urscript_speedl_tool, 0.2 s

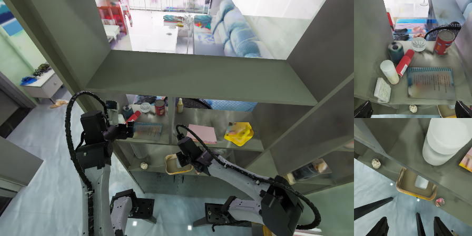R 54 720 325, -25 82 51, 89 0 45, 52. L -223 508 370, 4 52 85, 100 0 -5, 93. Camera 1127, 2 79 62, 100 -3 0

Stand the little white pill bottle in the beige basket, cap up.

speedl(in_tool([0.211, 0.035, -0.087, -0.12, 0.22, 0.22]), a=5) # right
rq_move(112) # right
speedl(in_tool([0.000, 0.000, 0.000, 0.00, 0.00, 0.00]), a=5) # left
rq_move(0) # left
